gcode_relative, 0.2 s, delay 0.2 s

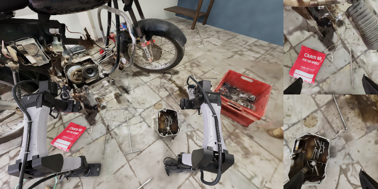R 296 -362 276, 48 1 -88, 1 -100 -1, 86. L 278 351 307, 45 -2 -89, -1 -100 2, 92. Camera -117 -55 872, 65 -2 -76, -3 -100 0

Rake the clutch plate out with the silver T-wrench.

T1 G91 G1 X18.3 Y-7.6 Z-22.6 A0.7 B-3.0 C1.6 S77.4
